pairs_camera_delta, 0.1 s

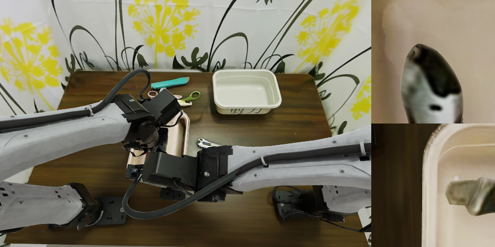R -66 155 521, -49 27 83, 9 -93 36, 3. L -103 64 584, -3 29 96, 100 8 0, 37. Camera 596, 1 -44 -90

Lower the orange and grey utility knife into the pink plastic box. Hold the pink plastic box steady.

R: position x=+0 y=+0 z=+0 rotation rx=+0.1 ry=+0.0 rz=+0.0 grip=-3 | L: position x=+3 y=+3 z=+13 rotation rx=+1.5 ry=+0.2 rz=+0.5 grip=-37
